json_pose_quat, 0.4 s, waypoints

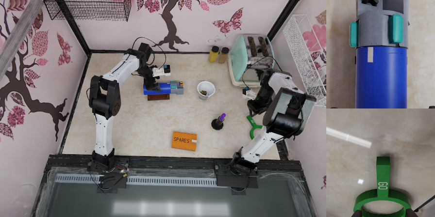R 262 -427 74, -23 -8 -97, 37 -93 -1, 40. L 418 78 110, 3 -48 -88, -100 -9 2, 83. Camera -130 20 875, 46 3 -89, 3 -100 -2
{"right": {"position": [0.262, -0.427, 0.074], "rotation": [0.018, 0.974, 0.188, -0.122], "gripper": 0.040}, "left": {"position": [0.418, 0.078, 0.110], "rotation": [0.175, 0.717, -0.650, 0.179], "gripper": 0.083}}

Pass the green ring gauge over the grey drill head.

{"right": {"position": [0.261, -0.427, 0.075], "rotation": [0.019, 0.974, 0.188, -0.125]}, "left": {"position": [0.418, 0.080, 0.111], "rotation": [0.171, 0.718, -0.651, 0.178], "gripper": 0.084}}
